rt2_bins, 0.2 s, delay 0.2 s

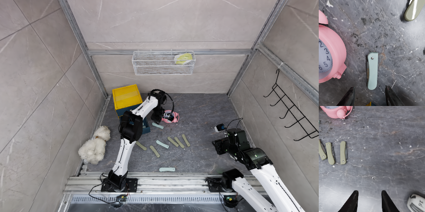R 189 -252 168, 62 17 -77, 26 -97 0, 34. L 402 80 75, -3 -9 -100, -92 40 0, 42. Camera -135 70 875, 65 1 -76, 0 -100 -1

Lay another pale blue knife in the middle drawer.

0 128 128 128 128 128 128 164 128 128 129 128 128 128 138
